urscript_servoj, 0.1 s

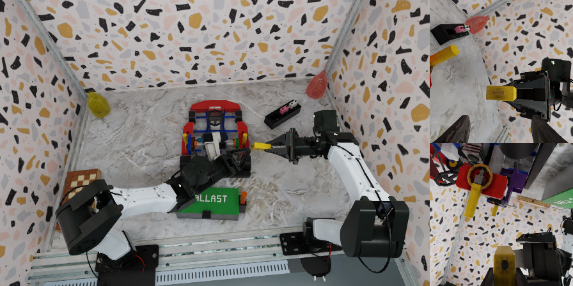R joints -6 71 52 -45 -65 99, 260 -178 205, 28 88 -38, -94 17 -30, 18. L joints -59 89 40 42 -3 -65, 240 -91 212, 55 -83 -10, -30 -31 90, 58. Camera -157 17 910, 54 -3 -84, -8 -100 -2
servoj([-0.1055, 1.2330, 0.9010, -0.7895, -1.1275, 1.7360]) # right
rq_move(206) # right
servoj([-1.0361, 1.5605, 0.7037, 0.7409, -0.0592, -1.1407]) # left
rq_move(94) # left

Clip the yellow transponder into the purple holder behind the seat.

servoj([-0.1141, 1.2221, 0.8626, -0.7274, -1.2286, 1.7773]) # right
rq_move(245) # right
servoj([-1.0412, 1.6075, 0.6886, 0.8678, -0.0378, -1.1497]) # left
rq_move(92) # left
